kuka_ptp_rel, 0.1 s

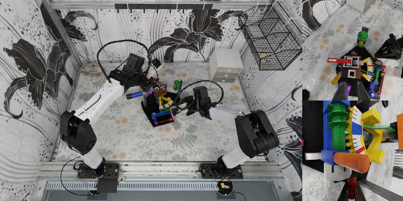R joints 20 93 44 1 -22 -87, 347 -116 75, 46 55 -69, 73 20 65, 11. L joints -30 98 91 -40 19 17, 377 33 250, 42 -57 -70, -80 -59 -1, 16. Camera -125 39 903, 52 1 -86, 0 -100 -1

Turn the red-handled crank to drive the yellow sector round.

R: PTP_REL {A1 0.02, A2 -0.83, A3 -0.25, A4 -0.60, A5 0.01, A6 0.01}
R: GRIP(0.0)
L: GRIP(16.2)
